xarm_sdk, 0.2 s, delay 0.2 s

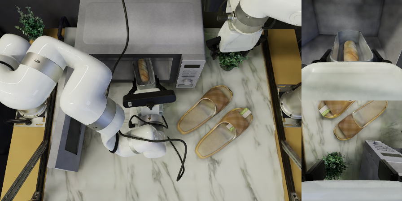R 73 -191 282, -1 -1 -100, -10 100 -1, 88. L 70 74 101, 98 12 -18, 12 -99 0, 73. Camera -321 50 972, 33 0 -94, 0 -100 0
right.set_servo_cartesian([73.2, -191.3, 281.8, -179.7, -0.4, -174.5])
right.set_gripper_position(841)
left.set_servo_cartesian([69.8, 73.7, 101.1, 179.2, -79.8, 7.9])
left.set_gripper_position(699)

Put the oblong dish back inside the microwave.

right.set_servo_cartesian([109.9, -266.0, 276.0, -179.9, -0.3, -175.0])
right.set_gripper_position(849)
left.set_servo_cartesian([147.4, 79.2, 97.2, 179.8, -79.9, 7.5])
left.set_gripper_position(472)
